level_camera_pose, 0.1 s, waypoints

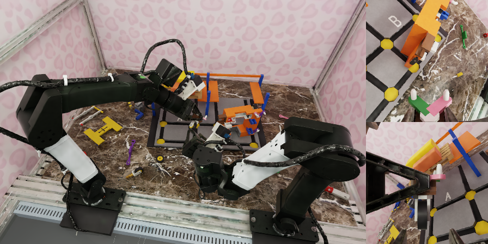R 43 580 475, -17 9 98, 74 67 7, 42. L 49 551 531, 74 67 9, 48 -43 -77, 32. Camera 746, 0 74 67, 100 0 0
R511645369483509598574567507042 L512638383574567509548457423032

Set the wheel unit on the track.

R510644373482507598572569508041 L512638383574567509548457423000
